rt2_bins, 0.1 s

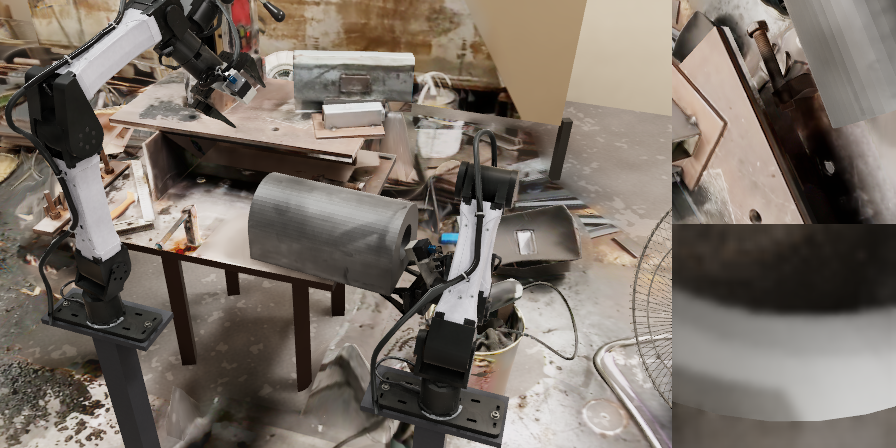R 315 -155 -23, 25 96 -13, 97 -24 7, 83. L 336 162 313, 39 -50 -78, -70 40 -60, 92. Camera -707 -382 845, 77 27 -57, 33 -95 0

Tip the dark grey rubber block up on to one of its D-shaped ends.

0 127 128 128 128 128 128 27 128 128 128 128 128 128 0
